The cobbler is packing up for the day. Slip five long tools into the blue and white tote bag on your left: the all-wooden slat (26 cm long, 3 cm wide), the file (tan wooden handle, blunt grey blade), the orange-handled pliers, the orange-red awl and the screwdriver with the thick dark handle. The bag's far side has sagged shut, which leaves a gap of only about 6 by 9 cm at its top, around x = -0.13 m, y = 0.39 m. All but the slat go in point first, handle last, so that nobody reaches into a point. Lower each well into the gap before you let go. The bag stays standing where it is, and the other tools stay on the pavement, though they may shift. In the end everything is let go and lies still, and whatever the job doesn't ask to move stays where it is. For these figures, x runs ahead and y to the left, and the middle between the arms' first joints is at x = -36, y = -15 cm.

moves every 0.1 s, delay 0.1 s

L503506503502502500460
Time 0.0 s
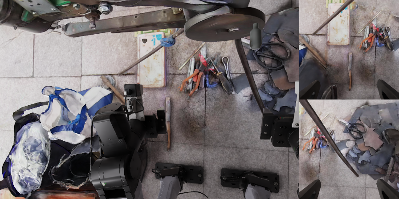C572 R543638244498589546600502501092 L452639245498590544600499505092

L506513506504504500460
L512523510508507500460
L517524514513510501479
L522527520519513501489
L524528526523514502500
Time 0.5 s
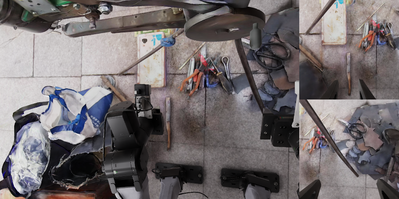C572 R543638244498589546600502501092 L456653246501589546600499499033

L525531530525515502500
L524529533527515502500
L522529535526514502500
L520530535525514502500
L516536536519512501500
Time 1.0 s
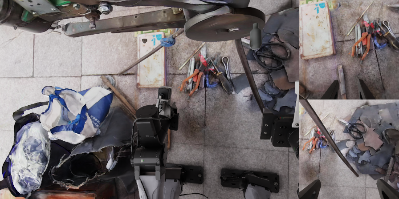C572 R543638244498589546600502501092 L464676251509580559599502483033

L512542536514510501500
L509539535508507500500
L508535531504506500500
L507513524506505500500
L506499518507504500500
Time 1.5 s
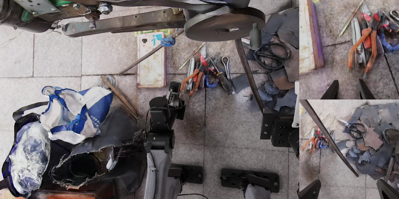C572 R543638244498589546600502501092 L466695259512579560598502478033

L506493511507504500500
L506495507505504499500
L506497504503504499500
L506499502502503499500
L505500501501503499500
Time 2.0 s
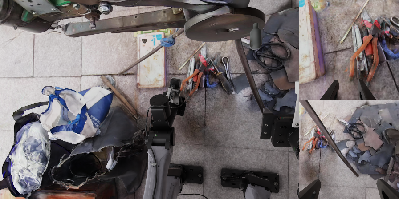C572 R543638244498589546600502501092 L467694261512576563597503477033

L505500501501503500500
L505500501501503500500
L505500501501503499500
L505500501501503499500
L505500501501503500500
L505500501501503500500
L505500501501503500500
L504500501501503500500
L504500501501503500500
L504500501
L504500501
L505512506497502499500
L507524512493503499500
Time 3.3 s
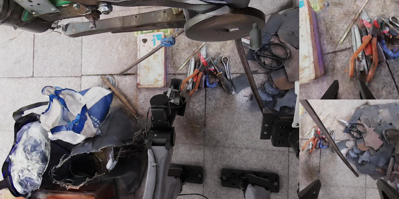C572 R543638244498589546600502501092 L467694261513577563597504476033

L507529514491503499500
L506521516493502499500
L504508517498502499500
L503503517500501499500
L503501513
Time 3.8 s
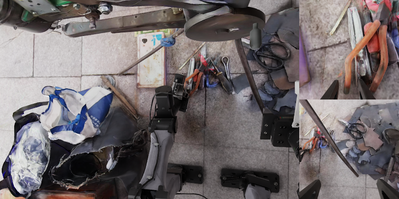C572 R543638244498589546600502501092 L468706263514585551597500475033

L503499510
L503496509502501499468
L503496508502501499468
L502496508501501499488
L501495508502500499490
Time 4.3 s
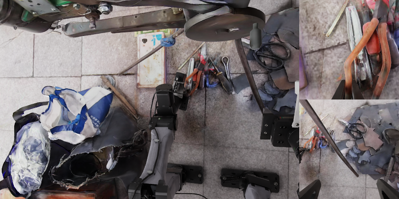C572 R543638244498589546600502501092 L469707264515585551597499474011

L501495508501500499490
L501495508501500499490
L501483504
L502470499
L501456494
L501443491503500500490
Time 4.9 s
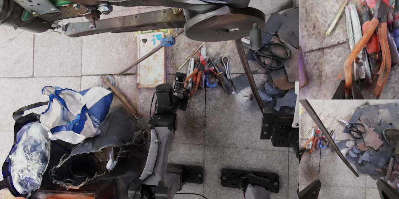C572 R543638244498589546600502501092 L469706263515586549597498474011

L501439492509500500490
L501444490513500500490
L501453488513501500490
L501460487513500500490
L501476489508501500490
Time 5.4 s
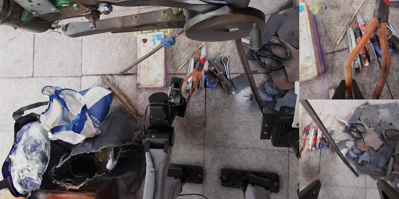C572 R543638244498589546600502501092 L469684259514577562597503474011

L501487493504501500490
L501493497
L501495498
L501494499
L501494500
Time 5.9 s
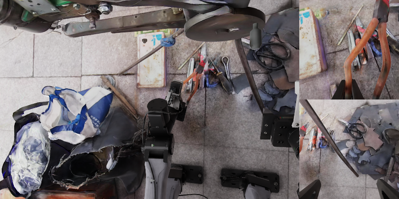C572 R543638244498589546600502501092 L469683257514576563597503474011

L501493500
L501493500
L501493500
L501493500
L501493500
L501493500
L501494501
L501495501
L501497501
L501498501
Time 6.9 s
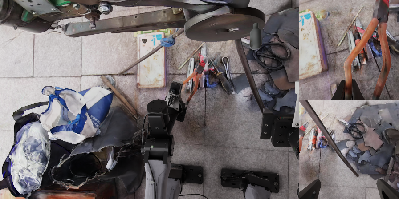C572 R543638244498589546600502501092 L469681257514576564596504474011

L501498501
L501498501
L501498501
L501498501
L501498501
L501498501
L501498501
L500498501
L493488500500499505490
L485478499499499510490
L472460498498498518490
L461446499498497525490
L450437493496497532490
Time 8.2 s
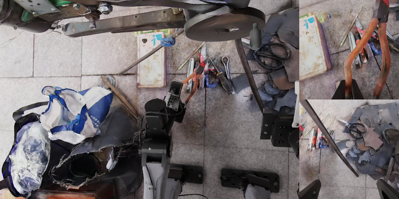C572 R543638244498589546600502501092 L466671258509576564595513471011

L443437486492496537490
L438440480488495540490
L436444476484495541490
L432450474481493540490
L430454473479491540490
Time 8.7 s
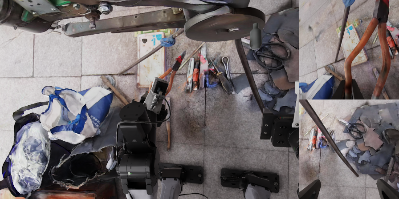C572 R543638244498589546600502501092 L448641256475572564581552473011

L428454471479489540490
L427452470479488539490
L426450470478487538490
L425448470477486538490
L427447471476485537490
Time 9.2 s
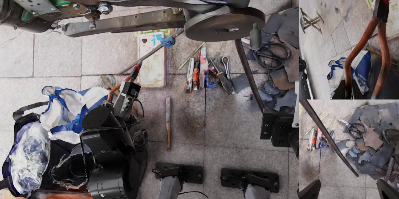C572 R543638244498589546600502501092 L424619248438561549555578471011

L428446470474484536490
L428445470472483534490
L428444469470482533490
L428447469467480530490
L429449469466479528490
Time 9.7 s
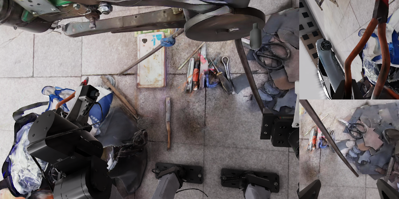C572 R543638244498589546600502501092 L399598239412541524528585455011

L428463472464479522490
L428478472462478516490
L440502478466481506490
L452520484470485499490
L472519490480489498490
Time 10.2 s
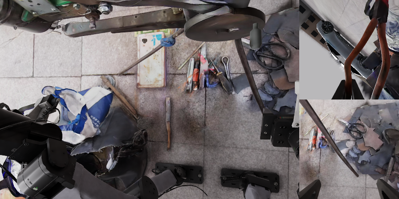C572 R543638244498589546600502501092 L374593232405530494525567430011

L485511492487492499490
L492504492492492501490
L493503492493492501490
L493503492494492501490
L492504493494492501490
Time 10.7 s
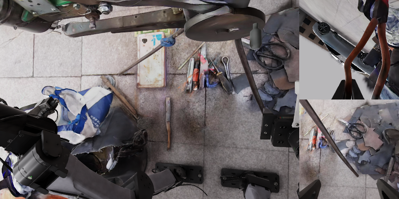C572 R543638244498589546600502501092 L372594232405530492526562426011

L492506494494492501490
L492507494494492501490
L492507494494492501490
L491507494494492500490
L491507494494492500490
L492507494494492501490
L492508494494492501490
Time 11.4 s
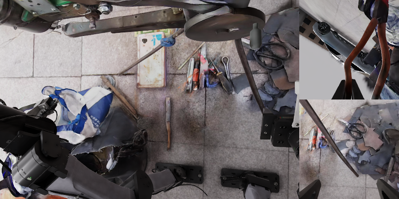C572 R543638244498589546600502501092 L372594232405530492526562426011

L492508494494492501490
L493503493496493502490
L493502492496493502490
L494502492496492502490
L494501492497492502490
